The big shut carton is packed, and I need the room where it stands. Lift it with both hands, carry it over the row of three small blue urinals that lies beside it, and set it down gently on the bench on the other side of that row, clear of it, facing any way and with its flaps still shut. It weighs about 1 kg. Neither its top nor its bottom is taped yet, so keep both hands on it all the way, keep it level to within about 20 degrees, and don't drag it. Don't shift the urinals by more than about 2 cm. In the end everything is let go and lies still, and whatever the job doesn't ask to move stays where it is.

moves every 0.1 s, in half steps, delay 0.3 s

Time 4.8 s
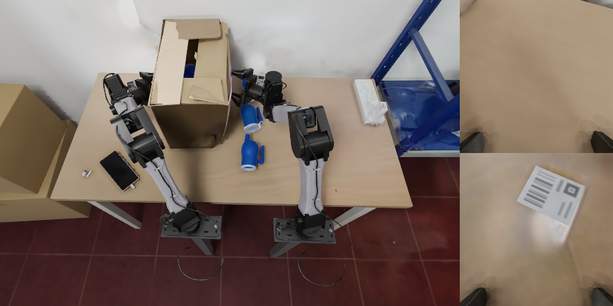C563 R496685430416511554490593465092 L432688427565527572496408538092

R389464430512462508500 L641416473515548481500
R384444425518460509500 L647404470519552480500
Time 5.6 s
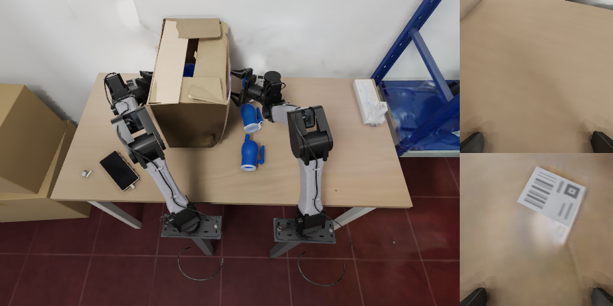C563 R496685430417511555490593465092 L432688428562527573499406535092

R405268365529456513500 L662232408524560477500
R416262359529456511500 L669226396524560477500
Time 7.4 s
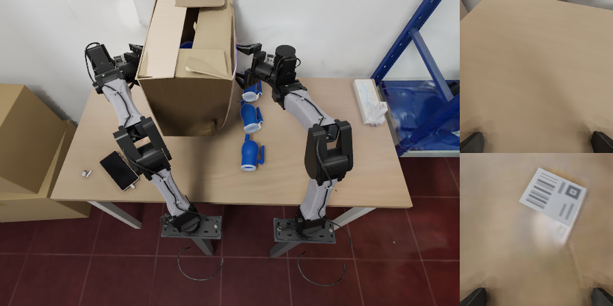C563 R500651423419511557488593466092 L437652420561528574501406534092

R453406401528458509500 L697366422526568477500
R479408402530460507500 L725368418526570477500
R498408396530462507500 L742370415526572477500
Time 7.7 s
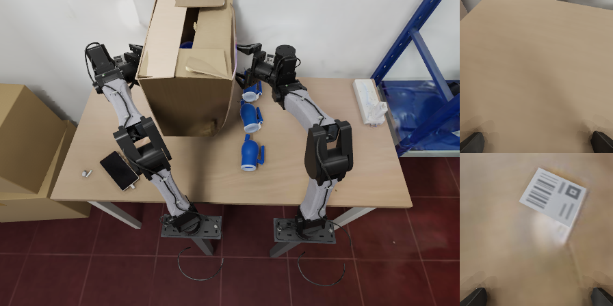C563 R500651423419511557488593466092 L437652420561528574501406534092

R504408391529460505500 L748372414526572479500
R499406388529458505500 L742374415526572479500
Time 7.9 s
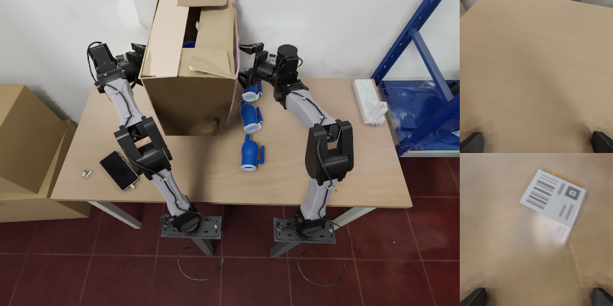C563 R504651424420511559488593466092 L440652421563527573501406534092

R488408386531452504500 L732380413525570481500
R480410384529450503500 L723386412525566481500
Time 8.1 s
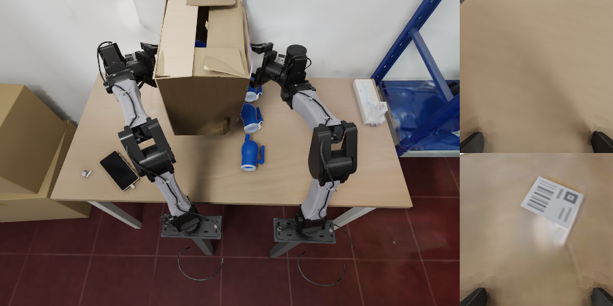C563 R513651425423512563487593467092 L448651420566526570502406533092

R476412384529446503500 L720388413525564481500
R474412385531446500500 L715388412525562483500
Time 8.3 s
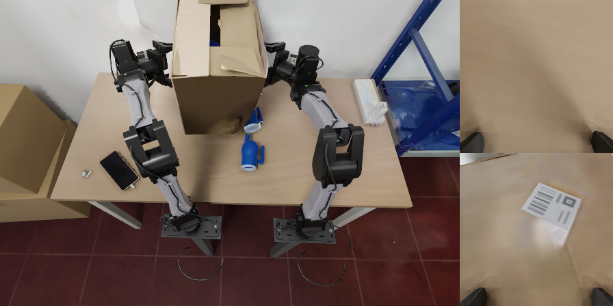C563 R522651426427512567486594468092 L458650420570524567503405532092

R470410386529444503500 L713386410527562483500
R468410386529444501500 L710386407527562483500
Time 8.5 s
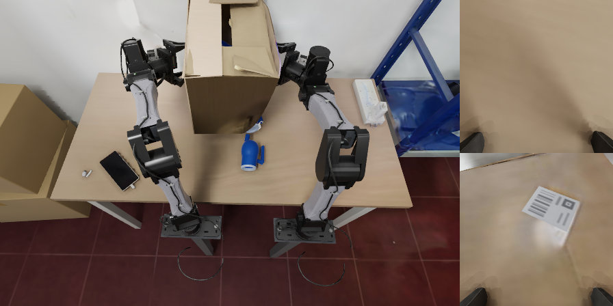C563 R531651426430513570485594468092 L466650421573524564503405531092

R464410389529444501500 L708384405527562483500
R463410391527442501500 L707384403527560483500
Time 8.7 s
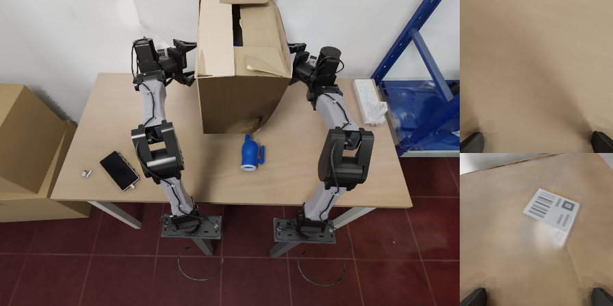C563 R539651426432513572485594469092 L474650421575523562503405531092

R459410392526442499500 L704384404527560483500
R456408396526440499500 L702384404527558481500
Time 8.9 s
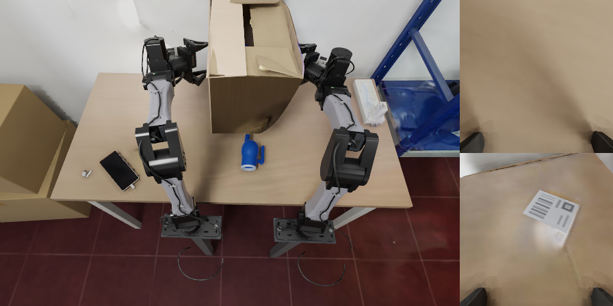C563 R547652426434513574484594469092 L482650421578522559504405531092

R450406400526440499500 L698384405529558480500
R447402404528438499500 L694382410530556478500
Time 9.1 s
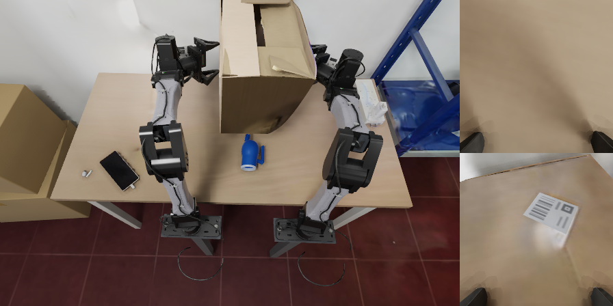C563 R556652425437514576483594469092 L491650421580522556505405531092

R444402411528436499500 L695384414530556478500
R443406417526436499500 L694388416530554478500
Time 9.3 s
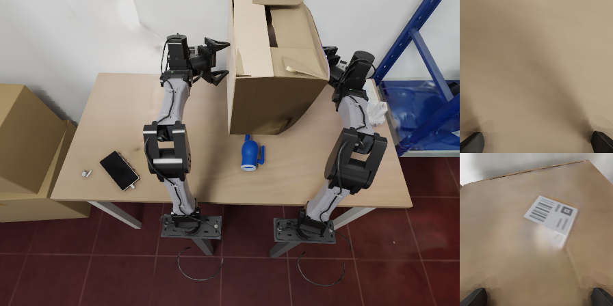C563 R564653424440515579482593469092 L499650420582523553506405532092

R443412423524436499500 L694392420528554478500
R440422430522434500500 L694400416526554479500
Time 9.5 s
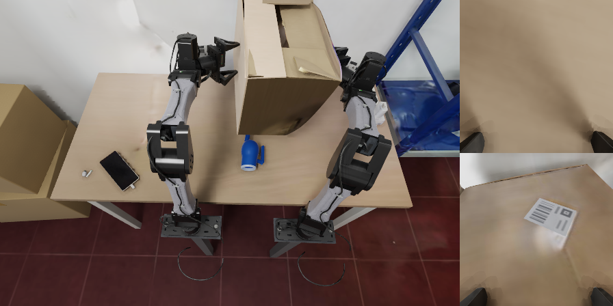C563 R572651423443515581482594470092 L507649419584522550506405531092

R439428436523434502500 L695404414526554479500
R437426439523434502500 L694402410526554479500
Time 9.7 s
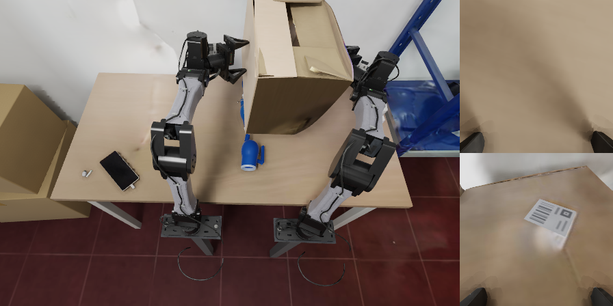C563 R580649422445515582482594471092 L514647419586520548506405530092

R436426441523434504500 L696402405528554476500
R434424443525434503500 L693400404528554476500
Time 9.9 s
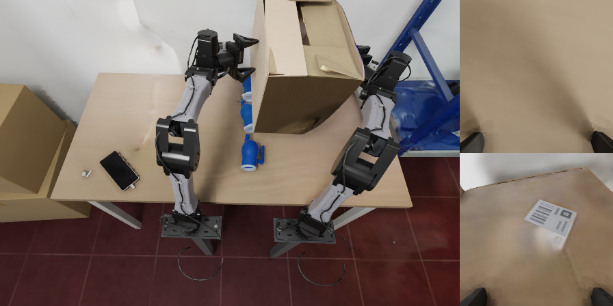C563 R588649422448516584482594471092 L522647420587520545506405530092

R429438446525434503500 L689414401530554476500
R424450452523434506500 L686426399530552476500
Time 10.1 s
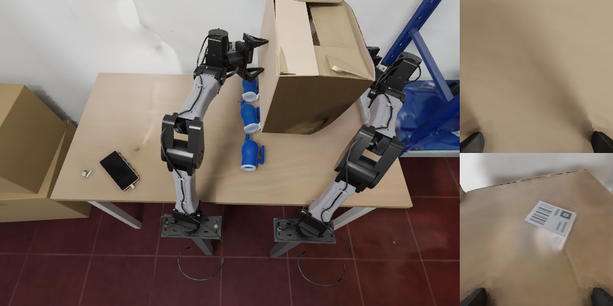C563 R596650421450516585482594471092 L530648421588519542506405531092

R412472456523432506500 L674446397528550474500
R403486462524432508500 L666456397530550474500
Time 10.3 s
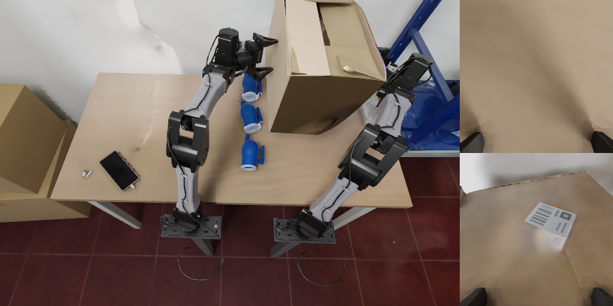C563 R603650421452517586481594471092 L537648421590519539507405531092

R391496464526430507500 L651466396532548474500
R380506468528430507500 L641472396534546473500
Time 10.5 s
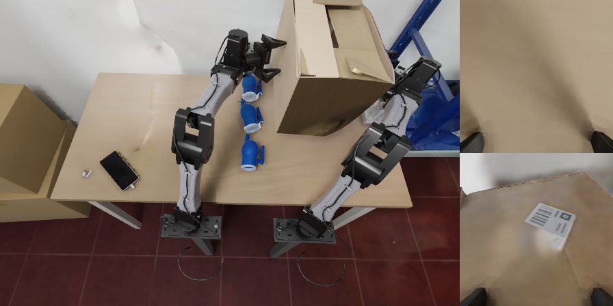C563 R610653420454518587481594471092 L544651421591519537507405531092

R368516468528428509500 L630478394534544473500
R364522471526428509500 L624480393534544473500
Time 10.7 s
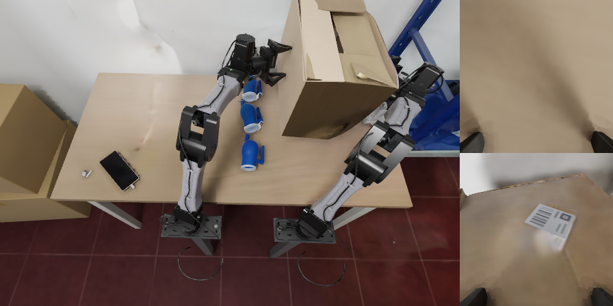C563 R615659420456519588480593470092 L549657422592519535508406532092

R359516474528428509500 L618472394536544473500
R354506473529428511500 L616460392537544470500
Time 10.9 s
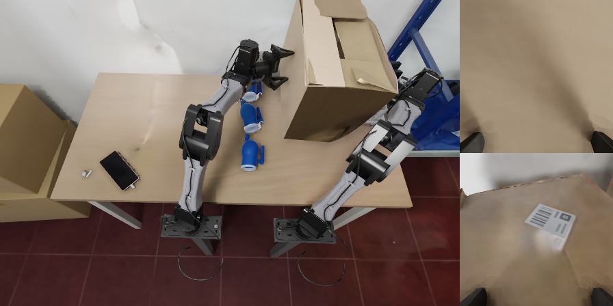C563 R618665420457519588480593470092 L552663422592519534508406533092

R352494473531428510500 L613450391539544470500
R352486473531428510500 L613444389539546470500
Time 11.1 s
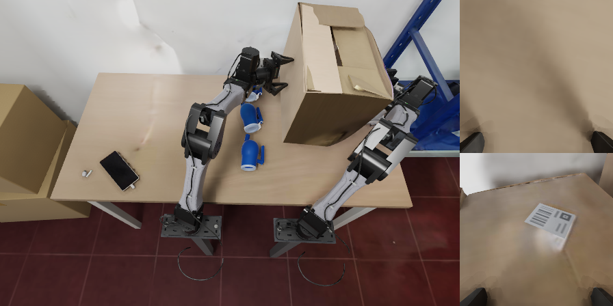C563 R619673420456520588480593468092 L553671422592520534508406534092

R353476475527428513500 L611438387536544473500
R351470476523430516500 L609438387532542476500
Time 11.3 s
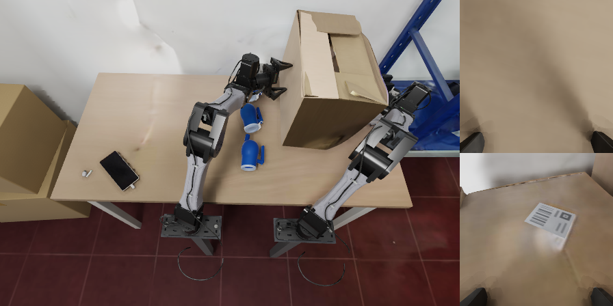C563 R619679420456521587480593468092 L553677423592520534508406534092

R351464476522430518500 L606436386526542477500
R351462476518430521500 L607442388523540479500
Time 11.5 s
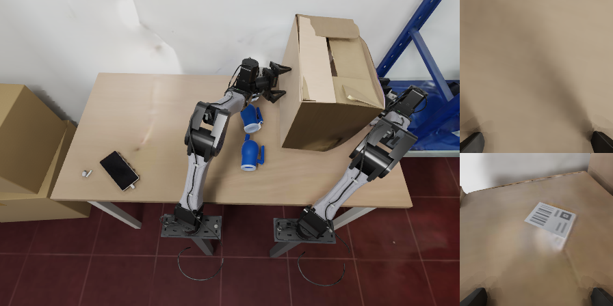C563 R619683420456520587481593469092 L553681423592520534507406534092

R355464479514432522500 L599452391519536482500
R360470482511434524500 L594466396513532485500
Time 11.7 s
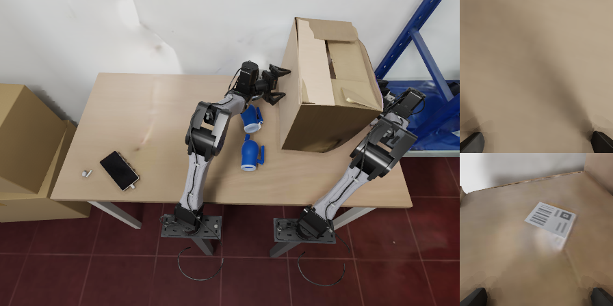C563 R619685420455520587481593469092 L553683423592519535507406534092

R369476484507440525500 L585476404508528488500
R379484486503446526500 L576486410504524491500
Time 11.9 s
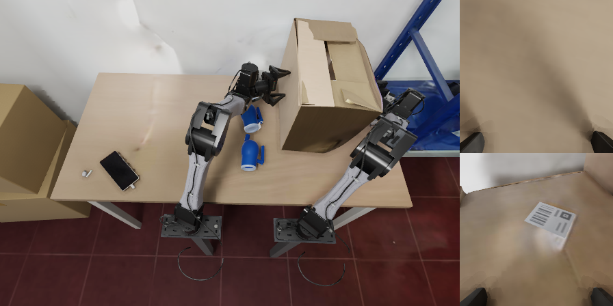C563 R619685420455520587482593469092 L553684422592519535506406533092

R392496488499454527500 L571498415501524494500
R402508490495460527500 L567510422497522496500
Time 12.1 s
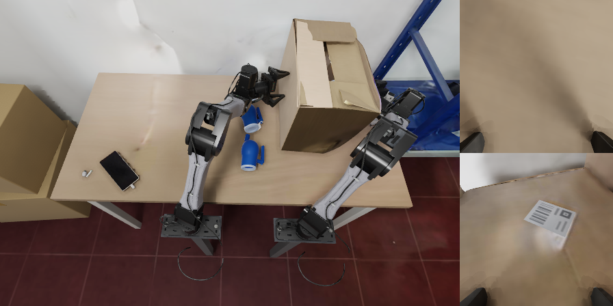C563 R618685420452520586483594469092 L553685422591518537505406533092

R406508489495464527500 L570506419498526498500
R406508489493464528500 L570504419498526498500
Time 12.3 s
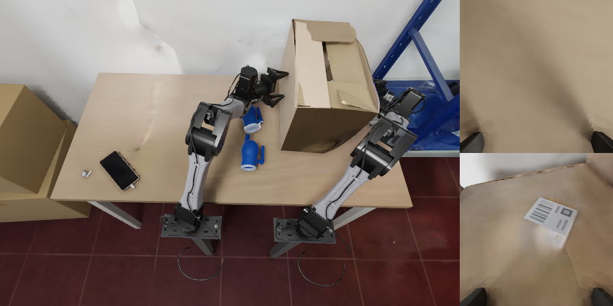C563 R617685420450519585484594470092 L552686423590518539504406534092

R406508489493464528500 L572502417498526498500
R406508489493464528500 L572504417498526498500
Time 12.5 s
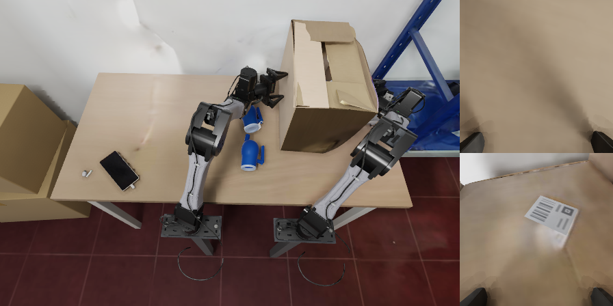C563 R617685420449519584485594470092 L552687423590517540503406534092

R406506489493464528500 L572502419498528498500
R406508489493466528500 L572502417496528499500
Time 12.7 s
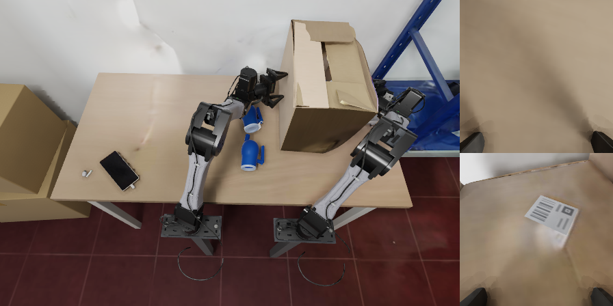C563 R617685420449518584485594470092 L552687423590517540503406534092

R406508489493466528500 L572502417496528499500
R406508489493466528500 L572502417496528499500
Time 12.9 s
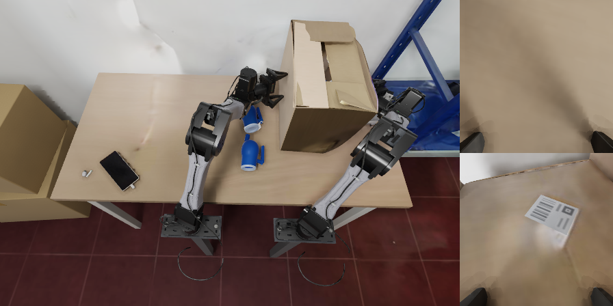C563 R617685420449518584486594471092 L552687423590517541503406533092

R429512489492474524500 L555506436496520499500
R451514491490482520500 L536508454494512501500
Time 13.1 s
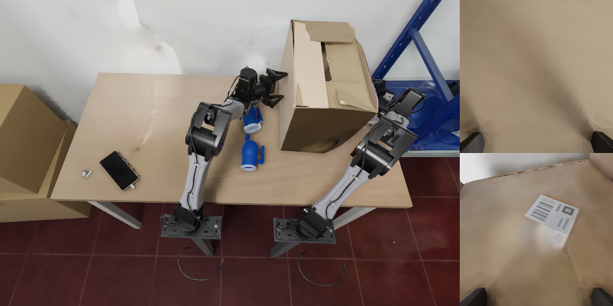C563 R617685420449518584486594471092 L552687423590517541503406533092

R476514490491490516500 L517508470494504501500
R500514490490496512500 L497506486494496501500
R523510483489502508500 L473498485496492503500
R549504478493506505500 L448490485497486505500
R563486455492516502500 L427462471501478506500
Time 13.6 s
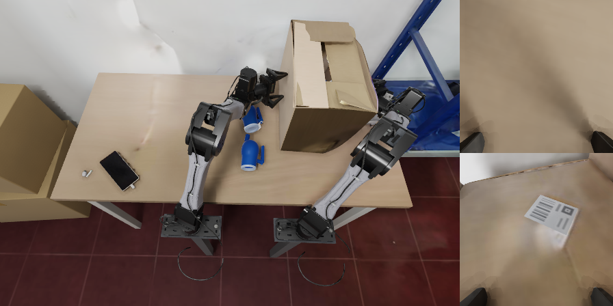C563 R617685420448519584485594470092 L552687423590517541503406533092

R573474435491524498500 L418418463511470504500
R562456411491528498500 L417384451517464505500
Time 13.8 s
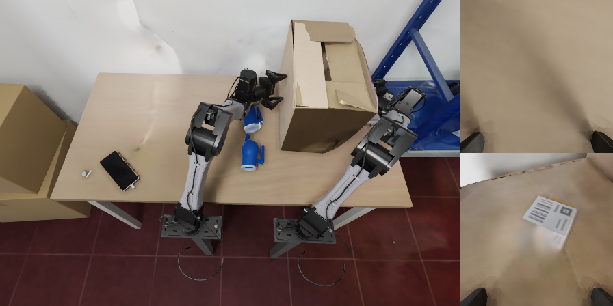C563 R618685421448519583484593468092 L551691421589520540504407537092

R545430396493528493500 L424374441519462504500
R518414395496524491500 L439392436515466505500
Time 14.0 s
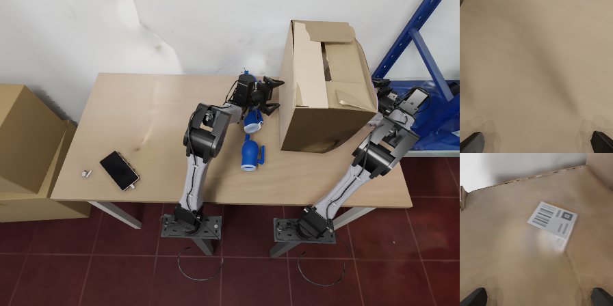C563 R622685419451520585483593468092 L547693417588525541507409542092

R508416403496518491500 L449418438509470506500
R499452431495512495500 L468454459505478505500
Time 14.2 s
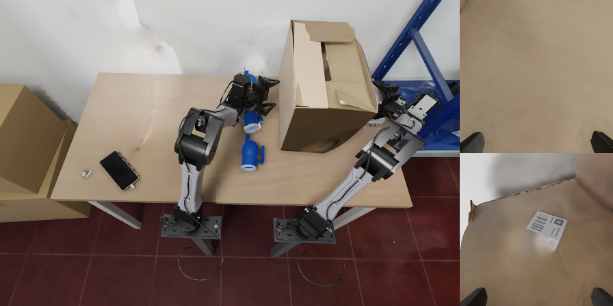C563 R628684413456522587480592467092 L542685413585525547505408539092

R496488456492508500500 L476482480503484504500
R495508473491506504500 L479496496502486502500
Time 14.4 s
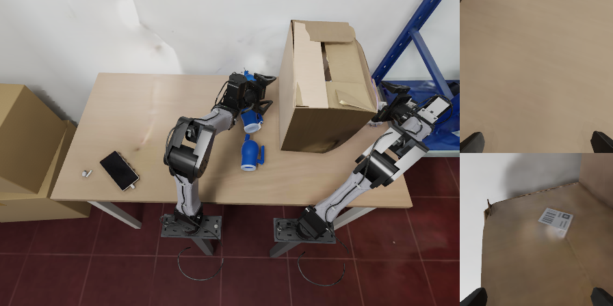C563 R631676406462523590481593469092 L538676408581524553503407536092

R494508477493506503500 L482498499502488502500
R496504478494506501500 L484490499504490499500
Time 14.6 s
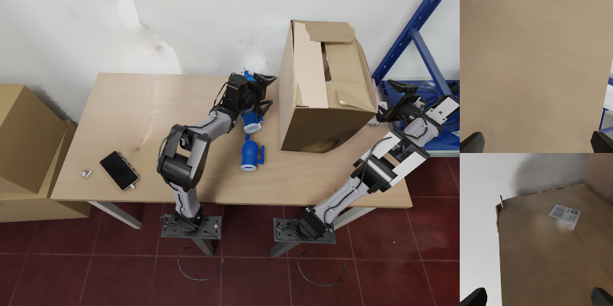C563 R631671402464523591483594470092 L537672404580524556503406535092

R496502478496506501500 L484486499506490499500
R499494482 L487482498506492499500
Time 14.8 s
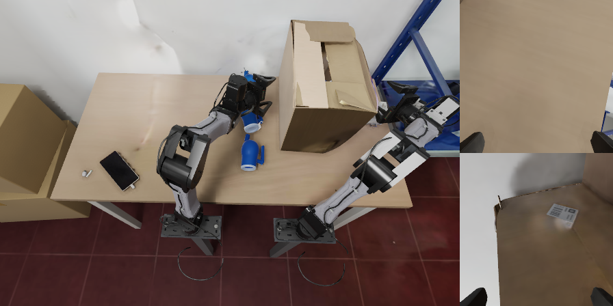C563 R631672402464524590482593469092 L536673404579525556504407536092

R501486485 L492476500507494497500
R502486491 L496476501507496497500
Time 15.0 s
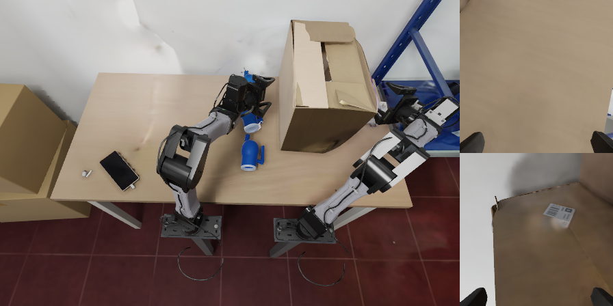C563 R631674401465525590481592467092 L536674404578526557504407537092

R499496496 L500484500
R500504500 L502492500
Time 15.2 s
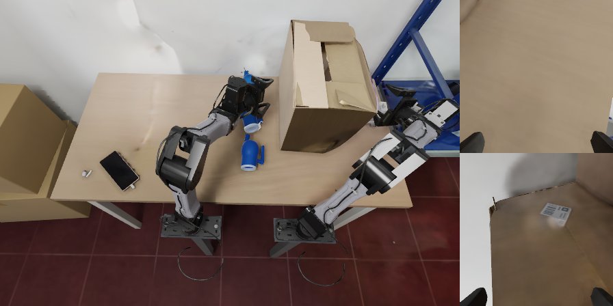C563 R630673400466525591480592467092 L535674404576527559504407537092

R498506500 L504494499
L504496499
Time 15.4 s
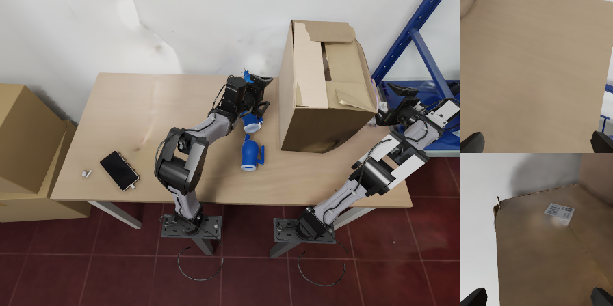C563 R631672399467525591482593468092 L534673404576526560503407536092

L502496500
hold
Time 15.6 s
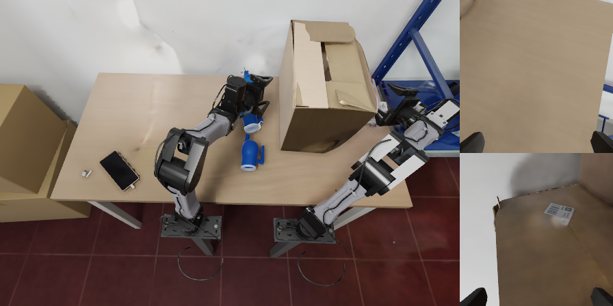C563 R631672399467525591481593468092 L534672404575525561503406535092

hold
hold
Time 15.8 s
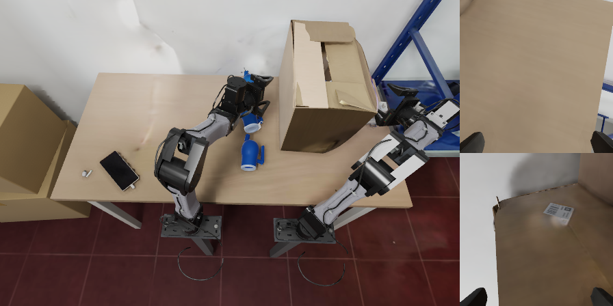C563 R631672399467525591481593467092 L534672404576524561503406534092

hold
hold
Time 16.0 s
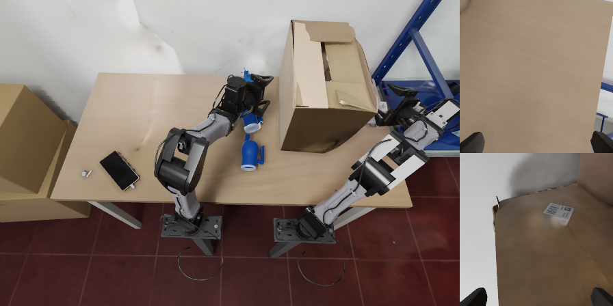C563 R631672399467525591481593467092 L534672404576524561502406534092

hold
hold
